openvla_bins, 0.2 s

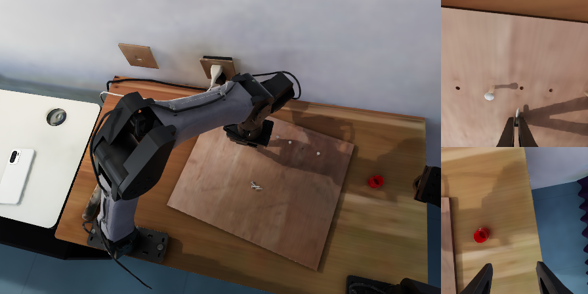R 432 83 579, 22 2 98, 92 32 -21, 51. L 79 -14 756, 10 33 94, 95 25 -19, 6. Camera 738, -10 -33 -94

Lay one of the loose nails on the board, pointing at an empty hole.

128 128 128 128 128 128 145 128 128 128 128 128 128 3
